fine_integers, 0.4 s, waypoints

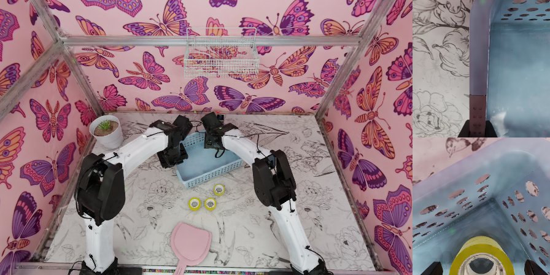R 529 -49 35, 52 -5 -85, -8 -100 1, 74. L 391 135 80, 17 9 -98, 45 -89 0, 12. Camera -52 -13 815, 62 2 -79, 2 -100 -1
52899,-4926,3545,29863,-1183,8500,7396,39105,13549,7983,-29928,-7143,-2980,1214

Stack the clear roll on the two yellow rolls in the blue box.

50783,-5436,10920,29854,-1197,8682,7464,39120,13565,7941,-29821,-7106,-2926,0
